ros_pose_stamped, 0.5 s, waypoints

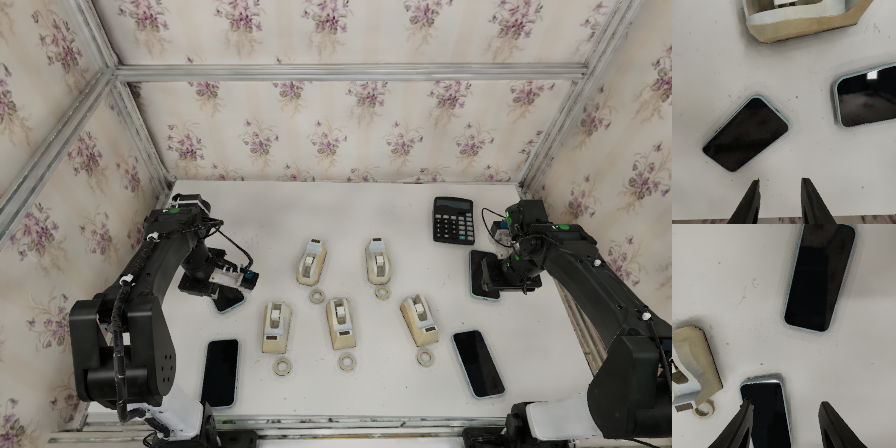R 291 -303 145, 25 0 -97, 1 -100 0, 47. L 296 309 127, 7 -5 -100, -97 22 -8, 30. Camera -135 59 870, 64 -2 -77, -1 -100 1
right_pose: {position: {x: 0.2910, y: -0.3026, z: 0.1447}, orientation: {x: -0.992, y: -0.004, z: -0.124, w: 0.001}}
right_gripper: {position: 0.0473}
left_pose: {position: {x: 0.2957, y: 0.3090, z: 0.1267}, orientation: {x: -0.624, y: 0.780, z: -0.044, w: 0.011}}
left_gripper: {position: 0.0295}

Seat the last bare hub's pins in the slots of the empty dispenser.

right_pose: {position: {x: 0.2910, y: -0.3026, z: 0.1448}, orientation: {x: -0.992, y: -0.004, z: -0.124, w: 0.001}}
right_gripper: {position: 0.0469}
left_pose: {position: {x: 0.2903, y: 0.3037, z: 0.1395}, orientation: {x: -0.618, y: 0.783, z: -0.069, w: 0.018}}
left_gripper: {position: 0.0297}
